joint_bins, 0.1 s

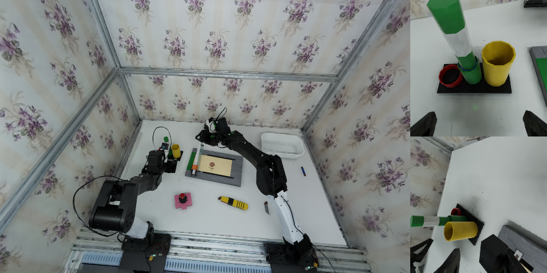R joints 33 144 127 -23 -24 38, 504 121 127, 36 73 -59, 28 -68 -67, 44. L joints -2 85 30 20 0 7, 384 293 84, 82 -3 -57, -10 -99 -9, 94. Camera -127 58 889, 65 4 -76, 7 -100 1

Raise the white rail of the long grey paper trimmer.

130 122 123 128 130 121 119 128 128 128 128 128 128 255
